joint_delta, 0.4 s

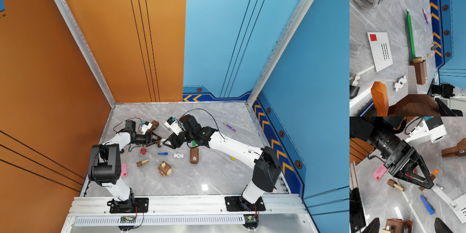R joints 47 98 80 -22 -24 10, 278 96 203, 17 78 -60, 79 -48 -40, 66. L joints 2 99 56 -29 64 -5, 333 164 108, 17 -89 -42, -18 -45 88, 62. Camera -113 53 892, 63 0 -78, -1 -100 -2

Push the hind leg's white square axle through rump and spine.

R635396467307848895511 L450511540386570543459
